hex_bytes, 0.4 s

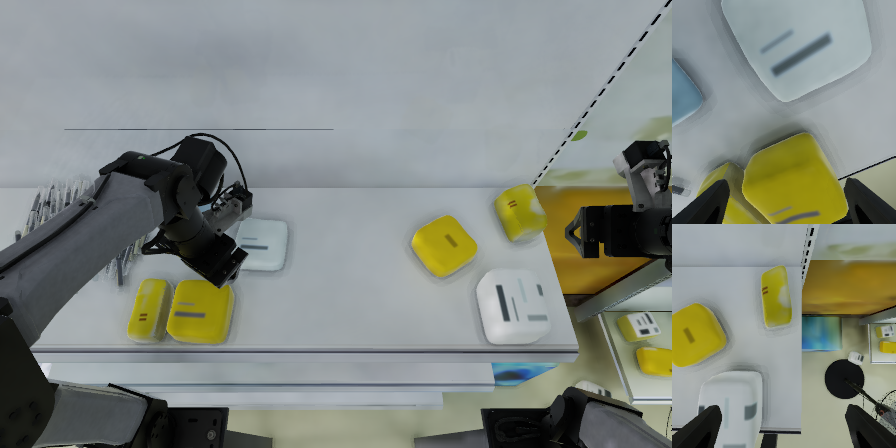R 390 514 275, -2 88 47, 100 1 1, 91. L -207 619 270, 1 100 2, 84 0 -54, 84. Camera 715, 0 87 49, 100 0 0

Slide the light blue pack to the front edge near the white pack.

8008008008008008000009177838118808E34DE171
